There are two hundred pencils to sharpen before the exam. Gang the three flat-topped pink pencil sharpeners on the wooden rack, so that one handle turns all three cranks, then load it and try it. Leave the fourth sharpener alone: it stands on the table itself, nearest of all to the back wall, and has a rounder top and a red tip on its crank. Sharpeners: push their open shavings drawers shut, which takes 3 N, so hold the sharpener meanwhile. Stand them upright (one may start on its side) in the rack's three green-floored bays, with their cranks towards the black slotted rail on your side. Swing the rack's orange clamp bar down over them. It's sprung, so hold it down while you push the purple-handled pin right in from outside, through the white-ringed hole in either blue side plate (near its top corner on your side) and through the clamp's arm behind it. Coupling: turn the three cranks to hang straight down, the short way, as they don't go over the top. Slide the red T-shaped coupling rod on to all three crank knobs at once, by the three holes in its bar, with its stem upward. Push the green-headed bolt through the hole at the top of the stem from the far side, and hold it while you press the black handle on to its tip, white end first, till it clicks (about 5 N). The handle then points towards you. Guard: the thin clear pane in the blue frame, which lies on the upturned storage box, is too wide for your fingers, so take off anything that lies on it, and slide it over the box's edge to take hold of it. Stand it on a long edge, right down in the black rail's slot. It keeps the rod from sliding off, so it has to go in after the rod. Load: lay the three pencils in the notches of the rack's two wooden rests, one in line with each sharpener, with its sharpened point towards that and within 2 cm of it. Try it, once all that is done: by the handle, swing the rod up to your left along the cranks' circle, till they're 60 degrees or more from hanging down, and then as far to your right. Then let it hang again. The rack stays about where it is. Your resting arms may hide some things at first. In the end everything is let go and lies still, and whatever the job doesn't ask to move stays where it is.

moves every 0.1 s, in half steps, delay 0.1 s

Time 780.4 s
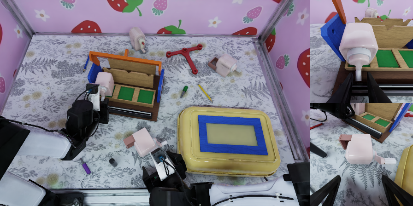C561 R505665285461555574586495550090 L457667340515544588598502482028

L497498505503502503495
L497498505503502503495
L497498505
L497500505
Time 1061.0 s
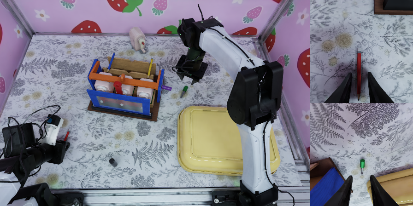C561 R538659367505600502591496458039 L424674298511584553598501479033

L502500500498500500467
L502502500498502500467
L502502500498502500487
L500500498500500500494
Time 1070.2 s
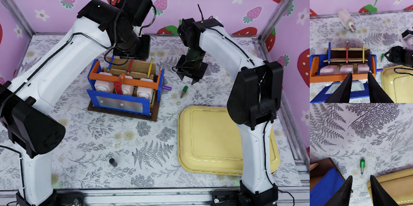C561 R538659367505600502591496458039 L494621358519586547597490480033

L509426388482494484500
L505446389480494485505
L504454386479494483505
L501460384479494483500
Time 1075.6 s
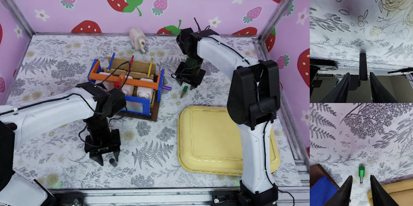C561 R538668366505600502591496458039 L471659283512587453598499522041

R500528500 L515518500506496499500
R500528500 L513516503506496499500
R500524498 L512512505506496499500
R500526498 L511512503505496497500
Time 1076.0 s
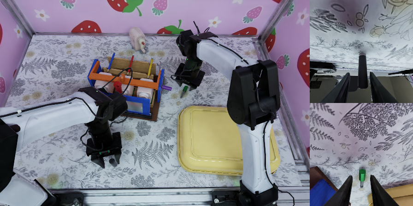C561 R538670367505600504591497458039 L472661282512588454597498522041

R501530496 L511514501505496497500
R502528493 L511510503504496499500
R502524493 L512506505506498499500
R501518496 L513502509506498499500
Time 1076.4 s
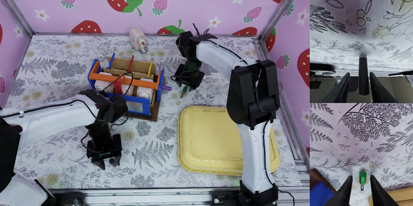C561 R538672367505600504591497458039 L472663281512588453597498523041

R501516496 L510502508505498497500
R501516496 L508502508
R501516496 L508502508
R500514494 L506500507
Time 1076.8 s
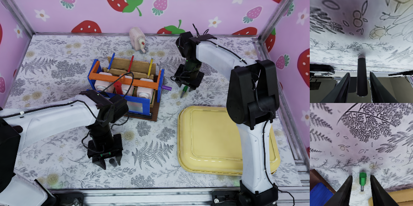C561 R538672367505600504591497458039 L473663281513588454597498523041

R501510496 L505500505
R501504496 L503500503
hold
R500500500500500500462 L502498500500500500460
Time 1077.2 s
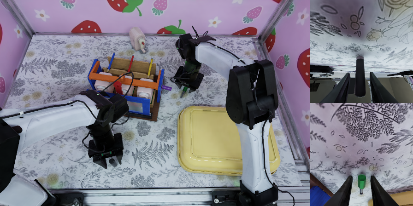C561 R538674366505600502591496458039 L473663282514589456597497524041

R500500500500500500462 L500498500500500500460
R498500500500500502484 L500500500500500500481
R498500500500500502487 L500500500500500500483
R498500500500500502487 L500500500500500500483
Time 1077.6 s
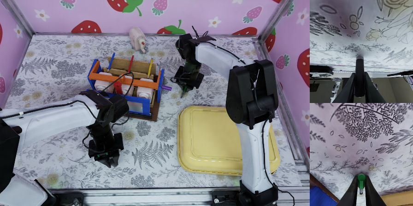C561 R539674366505600502591496458015 L473663282514589456597496524018

R498500500500500502487 L500500500500500500483
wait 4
R500484498 L500482500
R499466496 L500466500
R496440484503498505490 L500454506509502502490
R495414470504498509490 L499448513516504504490
R496406468507498511490 L497458511516506506490
R490386469512496515490 L491470515519508510490
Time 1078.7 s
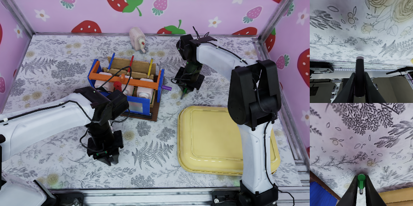C561 R538672363503600501591498458015 L474657283515591460597493522018

R483382467515496519490 L488480519524508513490
R479386460514494521490 L490482525528510513490
R470386464516492523490 L491480531534510512490
R463384470517490525490 L492480535538510511490
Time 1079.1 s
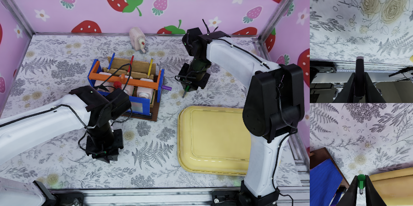C561 R537659358494600505591507458015 L474654284510595470598495517018

R460388473517490525490 L493480537538510511490
R453390479515488527490 L494480541539510509490
R449390480513488528490 L497482544539510509490
R446392483513486526490 L499482546541510508490
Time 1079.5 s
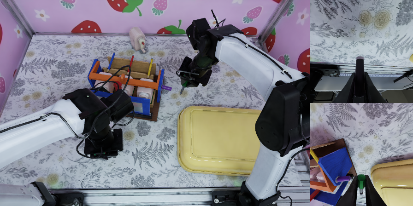C561 R532645354481598512590522462015 L473651286505599486599496510018

R434388494515486527490 L500480548541510508490
R426382500518486530490 L500478549543510508490
R424382503518486530490 L500476549543508508490
R421394506516486531490 L501476551545508507490
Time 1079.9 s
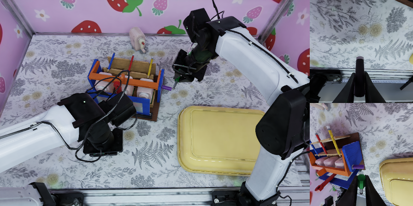C561 R524636354470595514589533468015 L473649288502600499600498504018

R417406507514488530490 L501476551545508507490
R414422510511488528490 L501476551543508508490
R408444513507488527490 L500478549543508508490
R403460516504488526490 L498478548543510508490
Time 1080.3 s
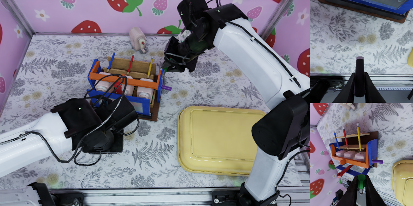C561 R512624356457588518585546477015 L473646291500599516600501498018

R402462519506488525490 L498480548543510508490
R398464520509488527490 L496480549544510510490
R396464520511490526490 L498478548546512509490
R396466522511490526490 L498478548546512511490
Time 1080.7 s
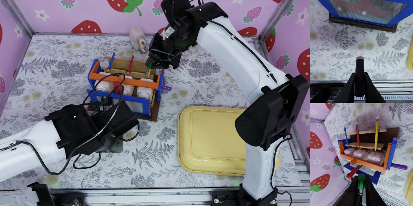C561 R499624358448584515582554481015 L473644294499595532600503494018

R397476524511490526490 L498472550548512510490
R396484522511490526490 L499470554552512509490
R418484517510492522490 L500472549546510509490
R436492514511494520490 L501468553550512510490
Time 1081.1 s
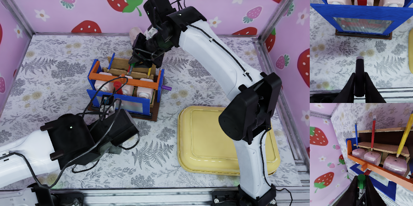C561 R485626361441579513578561485015 L472643297498587549599508488018

R453498510513496517490 L504462557554514509490
R466502505512498514490 L503458559561516511490
R475500498509498512490 L503452561565516510490
R475470498514498513490 L506448563565516510490
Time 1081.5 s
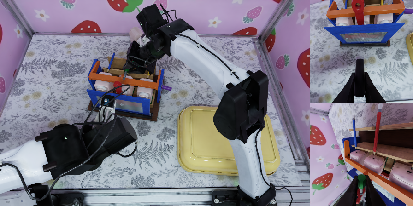C561 R481636361439578511577562485015 L471641302500576565597515482018

R475450500516498514490 L507448560562514509490
R475434500518498516490 L511452551551508506490
R476428502518496516490 L512458548542504504490
R475428500518496514490 L511466545533502502490
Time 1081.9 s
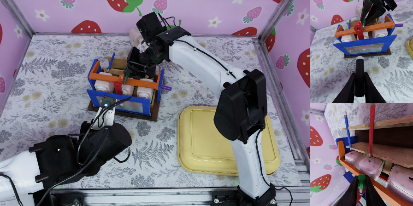C561 R481640361439579511577562484015 L471639307503560580595523478018

R475428500516496514490 L506474542529500501490
R475428500516496514490 L504476540527500501490
R475428500516496514490 L501474535523496500490
R477428500516496514490 L501476535520496499490
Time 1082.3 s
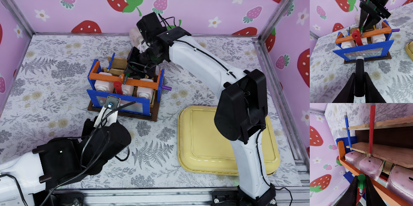C561 R481640361439578511577562484015 L472639310506554584593527476018

R478432502516496513490 L500480533516494498490
R478444502514496513490 L498486532514494498490
R480464503509496510490 L500486525512494499490
R497494503 L501490520510496499490
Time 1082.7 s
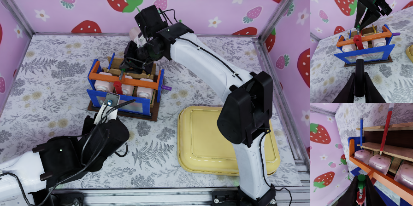C561 R477630360434573515573568491015 L472638313506551586594527477018

R515518509495504495490 L500490516510494499490
R519526510494504493490 L500492516508494500490
R516528506494504493490 L498492517508494500490
R516528506494504493490 L498492515508494500490
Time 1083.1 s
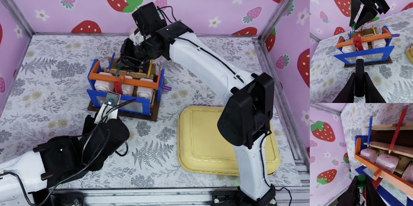C561 R475627359432571516571570494015 L472638313506550587594527478018

R514526505494504493490 L497490511508496500490
R509526502494502493490 L499494504
R504524499495502495490
R502520500
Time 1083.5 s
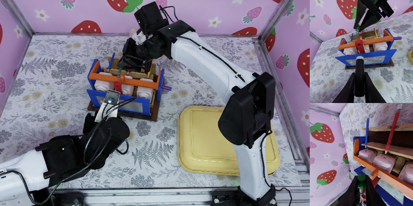C561 R477628360433572516572569492015 L472637315504546588594528481018

R500518500
R500516500
R500514500
R500510498
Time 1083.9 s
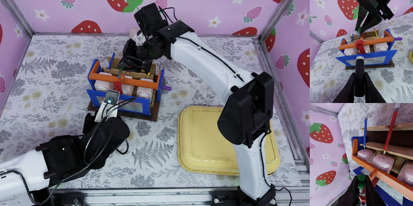C561 R477629360433573515573568491015 L472637315504546589594528481018

R500504498
hold
hold
R498496500
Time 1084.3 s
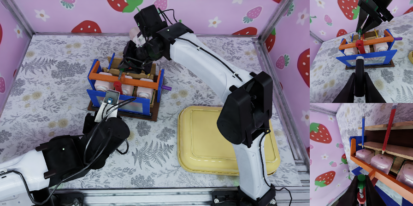C561 R477631360434574515573567490015 L472637315504546589594528481018

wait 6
R500498498 L500502506
R499498494 L500502515
R498498490502500500490 L504502524502502500490
R499492488 L505498530
R498484490505500503490 L511494526505504497490
R495476489507498504490 L512492524505504497490
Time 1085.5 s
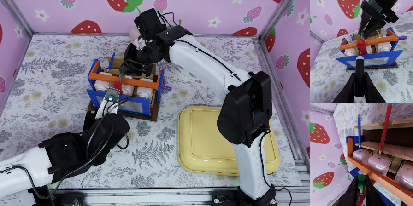C561 R478634360435575514574566489015 L471638318502546589594530482018

R496470483507498504490 L514492521505504497490
R495468481507498504490 L512492522505504497490
R494470477505498503490 L512492522503504495490
R493470471 L509490520503504495490
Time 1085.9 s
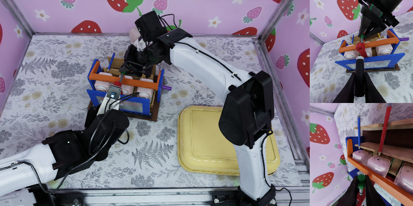C561 R478635360434574516573567489015 L472638321502545589593531482018

R492472469 L511490518503502495490
R492472469 L512488514502502493490
R493470471 L513486511502502493490
R493470471 L511484510504502493490
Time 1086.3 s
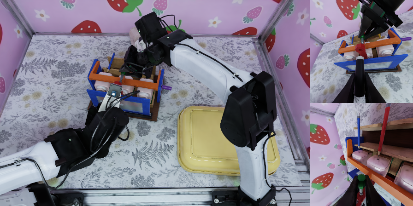C561 R478635359435574517573567489015 L472639322502546589593532481018

R493470471503496503490 L511482510504502493490
R491470471503496503490 L511482510504502493490
R490472476503496503490 L511484510504502493490
R491478488 L508484508504502493490
